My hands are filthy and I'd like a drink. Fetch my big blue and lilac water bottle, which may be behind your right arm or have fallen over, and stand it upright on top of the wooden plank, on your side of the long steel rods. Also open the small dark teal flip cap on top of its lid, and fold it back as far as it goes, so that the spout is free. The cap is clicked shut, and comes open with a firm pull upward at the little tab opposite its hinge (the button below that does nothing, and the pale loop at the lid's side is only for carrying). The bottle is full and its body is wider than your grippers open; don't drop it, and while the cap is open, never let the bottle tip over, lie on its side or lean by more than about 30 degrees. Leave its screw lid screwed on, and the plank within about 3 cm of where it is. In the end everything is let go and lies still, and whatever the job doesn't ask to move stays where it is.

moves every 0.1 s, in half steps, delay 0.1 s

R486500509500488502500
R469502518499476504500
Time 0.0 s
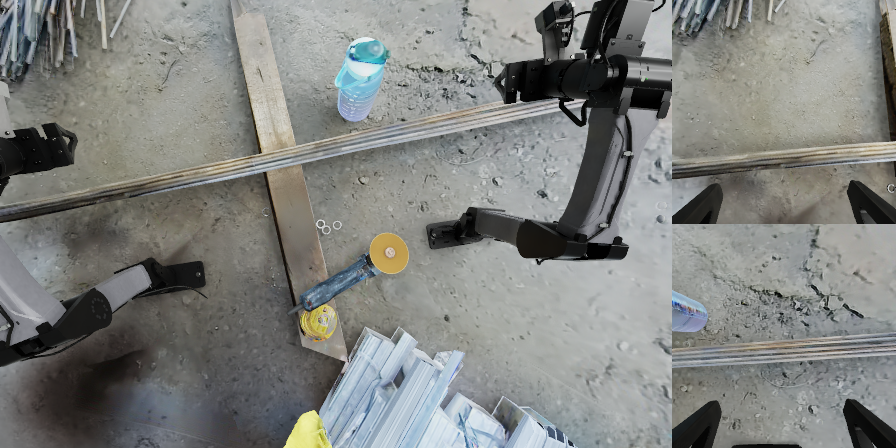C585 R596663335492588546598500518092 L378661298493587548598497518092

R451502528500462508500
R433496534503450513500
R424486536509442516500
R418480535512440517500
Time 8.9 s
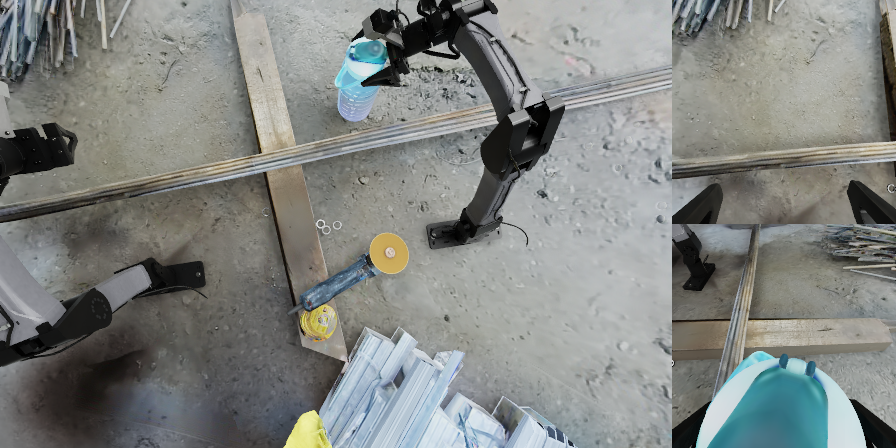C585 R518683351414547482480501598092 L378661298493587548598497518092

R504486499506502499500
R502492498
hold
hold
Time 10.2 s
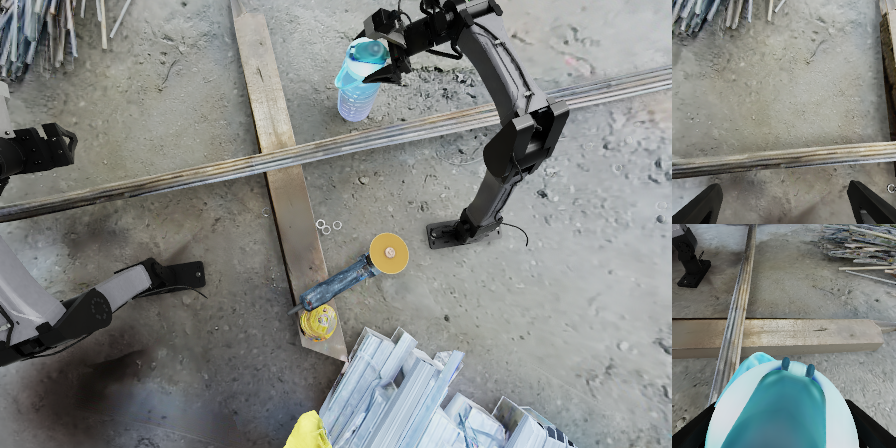C585 R519681351414548484481498598084 L378661298493587548598497518092

R500472502
R498450500498500500490
R498428500
R482392481495500503490
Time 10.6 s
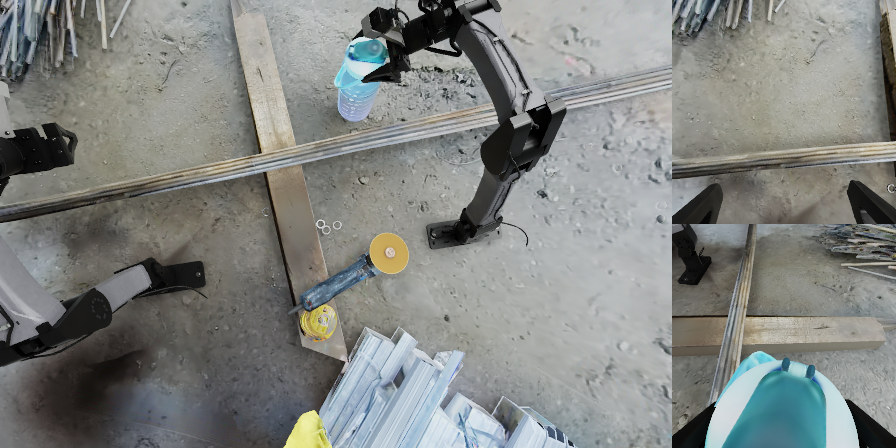C585 R518681351416551483480499598084 L378661298493587548598497518092

R463356463494498509490
R466360461496498516490
R444334438498494528490
R451354444498492534490
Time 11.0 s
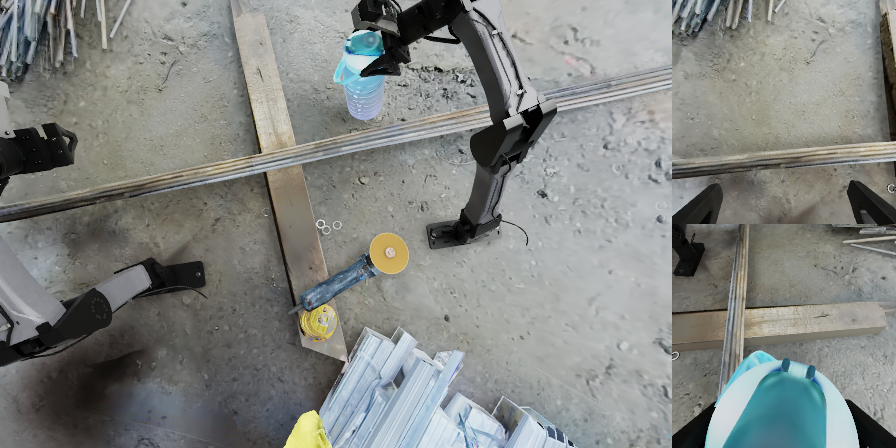C585 R517676351422561485483504599084 L378661298493587548598497518092

R443340436497492532490
R458364449497494532490
R454372440499494531490
R449382427501492531490
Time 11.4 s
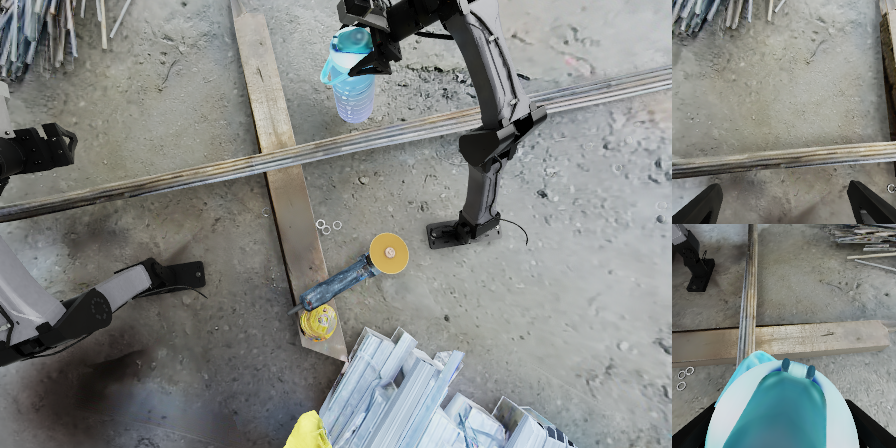C585 R509666345422560483482506598084 L378661298493587548598497518092

R443378417501494531490
R454374430505494534490
R456370424508494539490
R474366441511496541490
